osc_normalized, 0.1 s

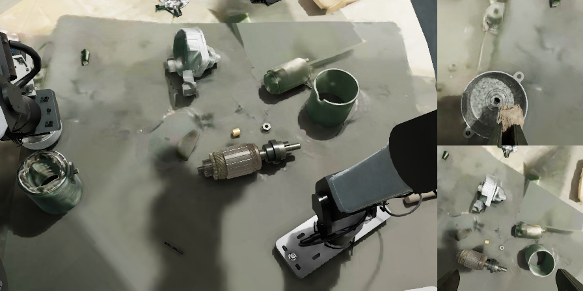R 273 -277 304, 45 -1 -89, 1 -100 2, 92. L 420 98 77, 46 -15 -87, -34 -94 -2, 11. Camera -76 53 704, 40 -26 -88, -54 -84 1

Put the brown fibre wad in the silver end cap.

[0.000, 0.000, 0.000, 0.000, 0.000, 0.000, -1.00, 0.014, 0.017, -0.023, 0.004, 0.007, -0.002, 1.00]
